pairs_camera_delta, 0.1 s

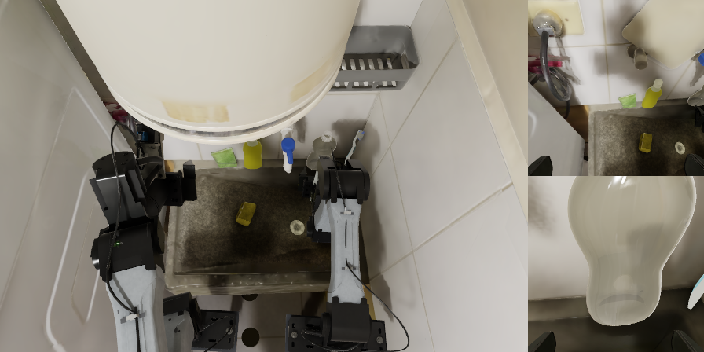R 172 -15 1147, 6 -67 74, 100 6 -3, 84. L -187 -21 697, 4 -50 87, 100 5 -2, 92. Camera 1097, 1 -44 -90

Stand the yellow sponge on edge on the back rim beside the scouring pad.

R: position x=+4 y=-24 z=-21 rotation rx=+3.9 ry=+1.0 rz=+0.6 grip=+1 | L: rotation rx=+0.1 ry=+0.0 rz=+0.0
